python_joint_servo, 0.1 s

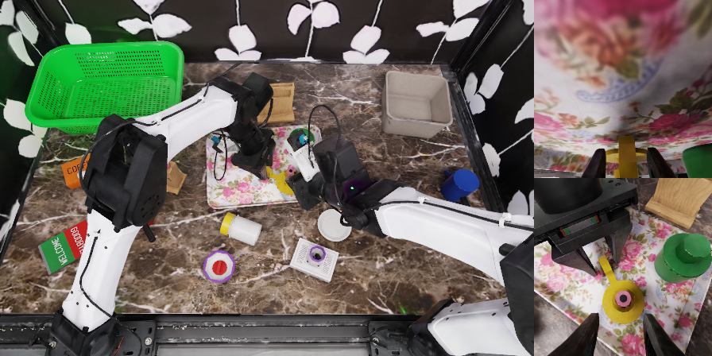R joints 35 89 42 2 -1 -1, 325 -78 83, 57 41 -71, 59 -81 0, 40. L joints -35 138 113 -61 21 -98, 374 -6 25, -15 -35 -92, 91 -41 1, 36. Camera -3 -2 719, 45 -1 -89, 0 -100 1
right.servo_j([0.606, 1.553, 0.726, 0.036, -0.018, -0.021])
right.gripper.move(0.040)
left.servo_j([-0.614, 2.406, 1.978, -1.066, 0.366, -1.710])
left.gripper.move(0.036)

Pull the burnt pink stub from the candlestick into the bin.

left.gripper.move(0.031)
